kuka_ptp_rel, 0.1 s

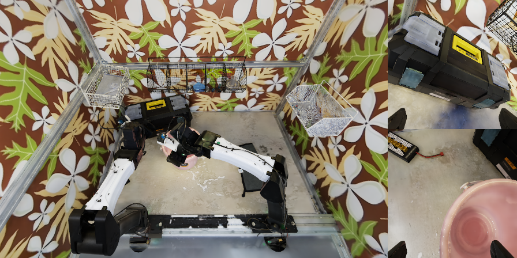R joints 59 112 110 -48 -2 -13, 260 152 236, 29 56 -78, 94 -34 11, 80. L joints -4 68 50 -5 -11 -41, 394 314 263, 91 13 -38, 34 -78 53, 93. Camera -110 45 874, 62 1 -78, 0 -100 -2

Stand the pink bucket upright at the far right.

R: PTP_REL {A1 -0.05, A2 -0.08, A3 -2.24, A4 2.00, A5 -0.03, A6 -0.02}
R: GRIP(78.8)
